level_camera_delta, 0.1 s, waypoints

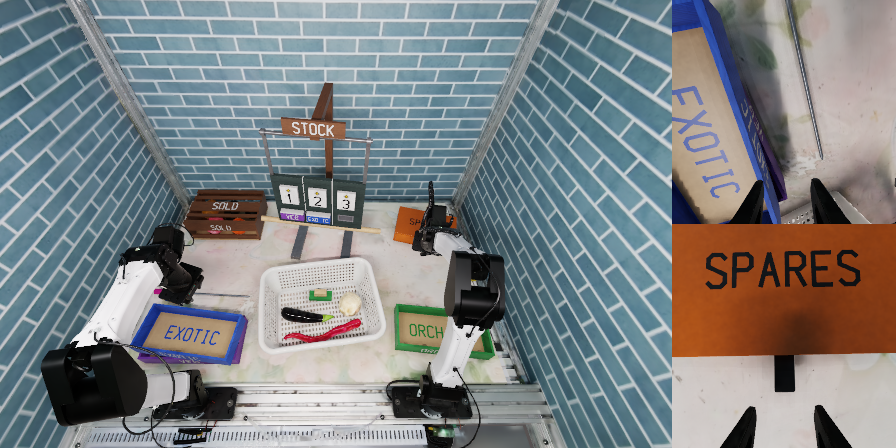R 320 824 597, 15 85 51, 96 0 -27, 41. L -398 746 374, -5 98 18, 30 -15 94, 34. Camera 893, 0 76 64, 100 -1 0

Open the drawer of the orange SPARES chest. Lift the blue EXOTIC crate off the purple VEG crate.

R500501501500500501499 L499504474482481491499
